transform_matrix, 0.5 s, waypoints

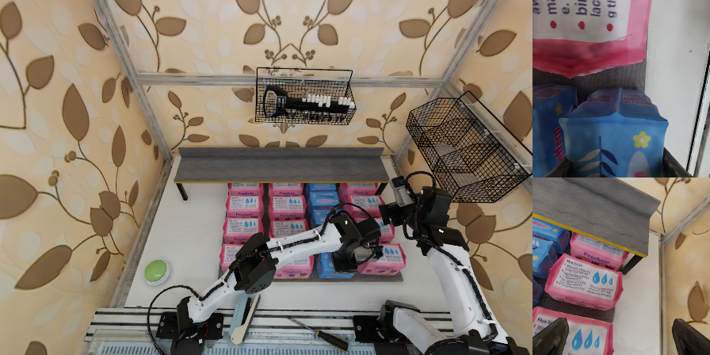R 328 -353 225, 82 -6 -58, 17 -93 34, 93. L 173 -183 89, 1 -23 -97, -100 -1 0, 57. Camera -123 69 882, 64 1 -77, 1 -100 0
right matrix: 0.554 0.168 0.815 0.328 0.371 -0.927 -0.061 -0.353 0.745 0.336 -0.576 0.225; gripper: 0.093
left matrix: 0.012 -1.000 0.007 0.173 -0.973 -0.013 -0.228 -0.183 0.228 -0.004 -0.974 0.089; gripper: 0.057

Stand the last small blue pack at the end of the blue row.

right matrix: 0.571 0.194 0.798 0.327 0.370 -0.928 -0.039 -0.349 0.733 0.318 -0.601 0.214
left matrix: 0.021 -1.000 0.006 0.176 -0.975 -0.021 -0.222 -0.183 0.222 -0.001 -0.975 0.083; gripper: 0.017
